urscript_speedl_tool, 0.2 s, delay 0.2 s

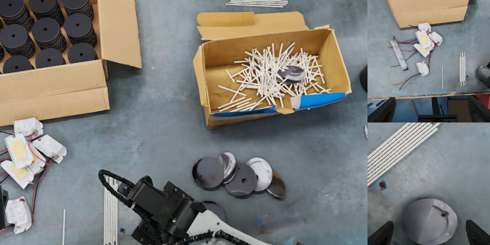R -60 1038 146, -26 95 18, 56 -1 83, 93. L -347 760 135, -1 90 44, 100 -2 5, 94. Camera 1071, 0 94 33, 100 0 0

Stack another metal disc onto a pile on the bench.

speedl(in_tool([-0.028, 0.163, -0.045, -0.02, -0.59, -0.06]), a=5) # right
rq_move(2) # right
speedl(in_tool([0.000, 0.000, 0.000, 0.00, 0.00, 0.00]), a=5) # left
rq_move(0) # left
